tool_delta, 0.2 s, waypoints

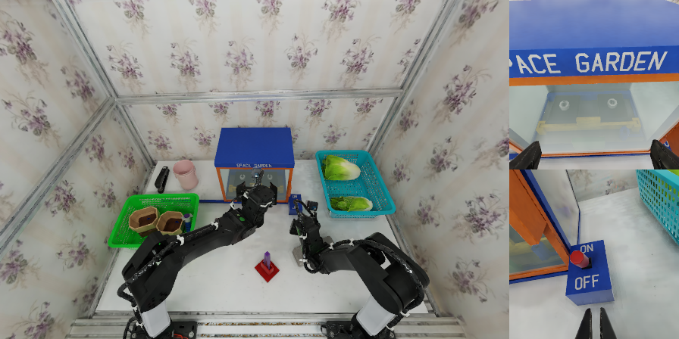R 163 790 439, 1 41 91, 97 20 -10, 7. L -8 651 490, 5 32 95, 100 1 -6, 95. Camera 860, -2 75 66, 100 3 0

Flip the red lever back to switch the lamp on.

R515492500501506504499 L500500500500500500501
